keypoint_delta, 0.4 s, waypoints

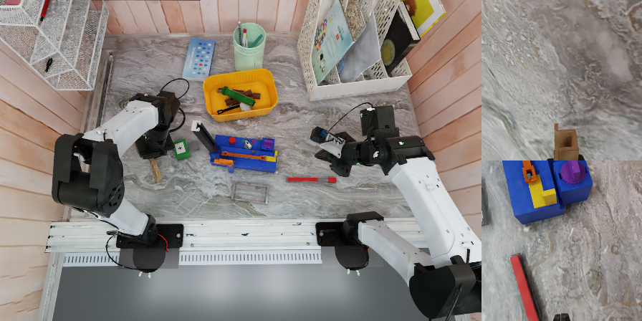R 216 681 229, -53 82 22, 38 0 93, 0. L -291 763 257, -39 90 -18, 82 43 38, 12. Camera 808, -1 95 30, 100 1 0

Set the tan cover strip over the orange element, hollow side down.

R496498501476493458507498532 L502489495500499500509504503
